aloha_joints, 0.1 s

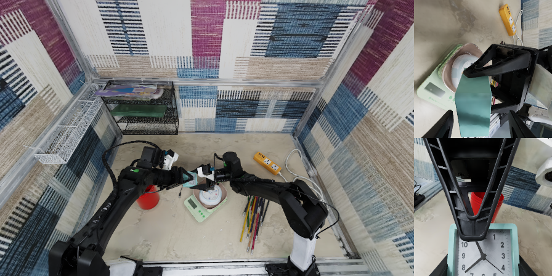R joints 36 111 66 28 -58 -28, 313 93 184, -8 99 -15, 96 12 24, 59. L joints -15 78 67 -44 40 -27, 296 119 215, 25 -73 -64, -10 -68 73, 59. Camera -70 57 872, 67 -4 -74, -3 -100 2
[-0.258, 1.368, 1.169, -0.776, 0.692, -0.479, 0.64, 0.627, 1.930, 1.150, 0.497, -1.013, -0.492, 0.64]

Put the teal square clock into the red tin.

[-0.256, 1.391, 1.173, -0.765, 0.672, -0.484, 0.50, 0.627, 1.930, 1.150, 0.497, -1.012, -0.492, 0.57]
